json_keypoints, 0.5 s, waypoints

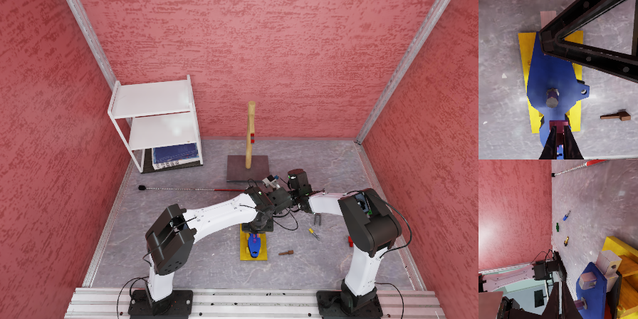R 305 -11 109, -9 96 -27, 4 -27 -96, 2. L 219 -7 107, 17 -2 -99, -3 -100 2, 7. Camera -116 57 901, 63 0 -77, 1 -100 1
{"right": {"points": [315.9, -126.5, 141.1, 304.3, -8.5, 119.6, 305.2, -14.3, 98.3]}, "left": {"points": [198.8, -4.2, 225.6, 218.8, -20.1, 107.6, 219.5, 6.7, 107.1]}}

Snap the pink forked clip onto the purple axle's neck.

{"right": {"points": [313.5, -127.7, 136.9, 301.4, -9.8, 114.9, 302.0, -15.6, 94.1]}, "left": {"points": [200.4, -3.4, 209.8, 223.6, -13.1, 92.1, 223.7, 6.9, 92.2]}}
